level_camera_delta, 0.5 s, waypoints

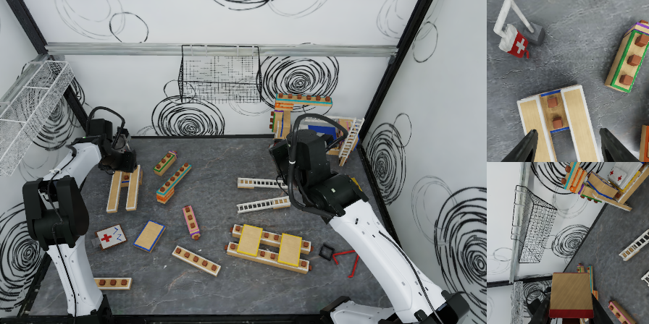R 95 532 485, -23 42 88, 38 87 -31, 31. L -412 795 636, 2 90 44, 99 2 -10, 61. Camera 897, 1 77 64, 100 -1 0

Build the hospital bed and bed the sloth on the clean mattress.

R500500500500500500469 L594514553495543499491
